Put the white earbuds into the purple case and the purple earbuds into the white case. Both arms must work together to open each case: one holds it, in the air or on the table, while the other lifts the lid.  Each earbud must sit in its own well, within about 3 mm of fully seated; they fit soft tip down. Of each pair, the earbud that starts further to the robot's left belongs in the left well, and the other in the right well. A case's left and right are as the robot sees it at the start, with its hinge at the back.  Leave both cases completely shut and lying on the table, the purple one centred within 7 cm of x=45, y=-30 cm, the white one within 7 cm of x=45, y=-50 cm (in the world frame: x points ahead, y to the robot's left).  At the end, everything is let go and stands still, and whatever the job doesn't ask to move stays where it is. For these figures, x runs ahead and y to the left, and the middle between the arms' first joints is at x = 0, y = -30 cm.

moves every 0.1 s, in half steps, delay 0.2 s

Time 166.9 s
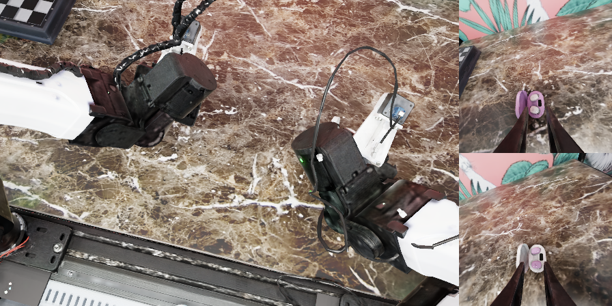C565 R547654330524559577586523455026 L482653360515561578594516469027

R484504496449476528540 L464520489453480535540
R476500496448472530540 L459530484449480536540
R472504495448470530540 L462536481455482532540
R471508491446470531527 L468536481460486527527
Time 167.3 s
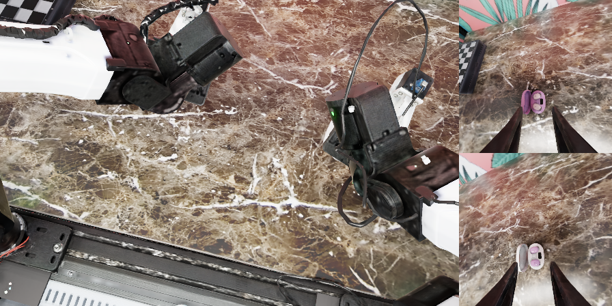C565 R549653332514576563584525452066 L481650361501574567594522475065

R470510489446470533517 L474544480472490520518
R470512487448470532500 L479550485481494513505
R471512485454472529500 L486548487488496509500
R473512482461476525500 L490548492491496506500
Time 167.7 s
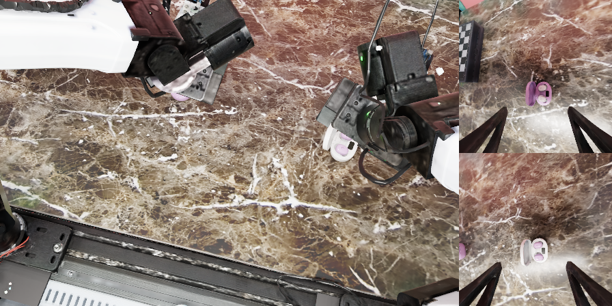C565 R548653334497590543585525453092 L479653360492582557593526476091

R478516481474480519500 L490544494493496506500
R483520482483486513500 L493538496495496505500
R485520483490490509500 L495530497495496505500
R488520487491492506500 L495528495495496505500
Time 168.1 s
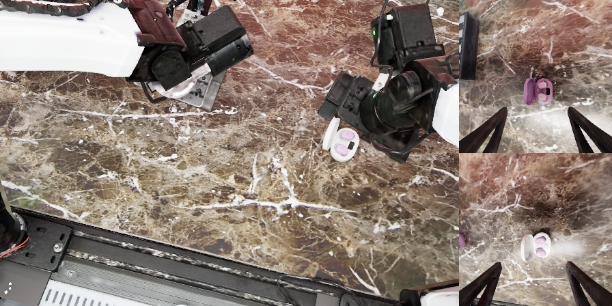C565 R546656334487594530586526456092 L478657359490583555593527476091

R491522488493494506500 L493526496495498505500
R493528489493494504500 L493522496495498505500
R493528489495494503500 L493522496495498505500
R494524491495494503500 L493522496495498505500
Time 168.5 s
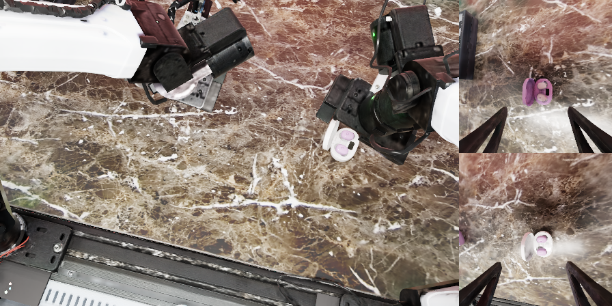C565 R545657333486595529586526456092 L478657359490583555593527476091

R494522491497496505500 L493522496495498505500
R494518491497496505500 L493522496495498505500
R494516491495496503500 L493522496495498505500
R494510491495496503500 L493522496495498505500
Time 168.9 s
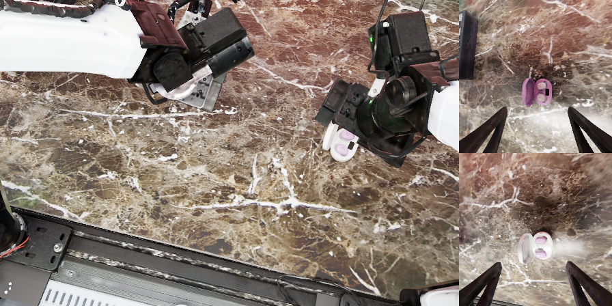C565 R545659333486595529586526457092 L478657359490583555593527476091

R494508493495496503500 L493520496495498505500
R494508493495496503500 L493514496
R494508493497496503500 L495506497
R494508493497496505500 L496502499
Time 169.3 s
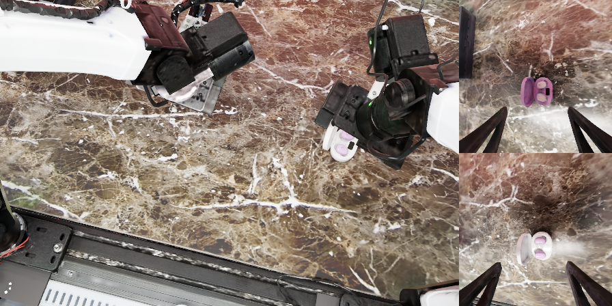C565 R545660333486595529586526457092 L478660359489584554593528476091

R494506493497496505500
R494508491495496503500
R494508491495496503500
R494508491495496503500
